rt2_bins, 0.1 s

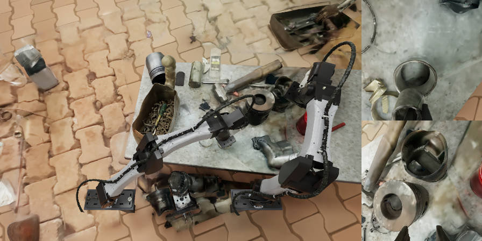R 358 -434 236, 54 -12 -83, -49 -85 -19, 29. L 239 -187 76, 16 -31 -94, -89 -45 0, 9. Camera -123 6 951, 46 0 -89, 0 -100 0

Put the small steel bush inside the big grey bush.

0 128 128 128 128 128 128 177 128 128 128 128 128 128 255
